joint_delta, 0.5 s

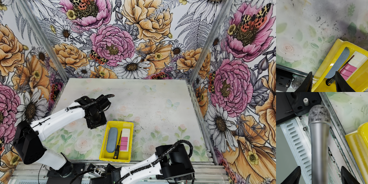R joints 103 99 57 -24 18 34, -31 79 59, 22 45 -86, 90 -43 1, 68. L joints -38 89 72 -71 -3 -62, 223 139 140, 6 1 -100, 41 -91 1, 41. Camera -129 -93 895, 64 0 -77, 2 -100 1

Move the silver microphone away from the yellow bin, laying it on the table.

R497548469583496504499
